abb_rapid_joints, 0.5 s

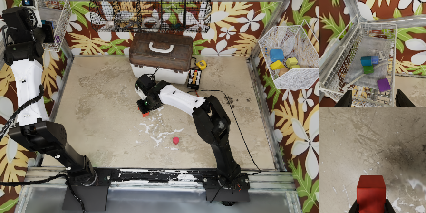R joints 46 122 97 -43 -9 15, 320 72 74, 12 37 -92, 56 -79 -25, 29. L joints 15 97 116 -38 -4 13, 476 442 443, 89 31 -33, 24 -94 -25, 50. Camera -134 -34 925, 48 3 -87, 2 -100 -2
T_ROB_R: MoveAbsJ [45.6,121.6,96.6,-43.3,-9.1,14.6], vmax, fine, tool0;
T_ROB_R: g_MoveTo 28.9;
T_ROB_L: MoveAbsJ [14.6,97.0,116.2,-37.5,-3.7,12.8], vmax, fine, tool0;
T_ROB_L: g_MoveTo 49.9;

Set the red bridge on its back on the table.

T_ROB_R: MoveAbsJ [40.5,109.1,75.2,-12.0,-24.1,32.3], vmax, fine, tool0;
T_ROB_R: g_MoveTo 0.0;
T_ROB_L: MoveAbsJ [12.9,81.9,91.6,-31.4,8.6,11.4], vmax, fine, tool0;
T_ROB_L: g_MoveTo 50.5;
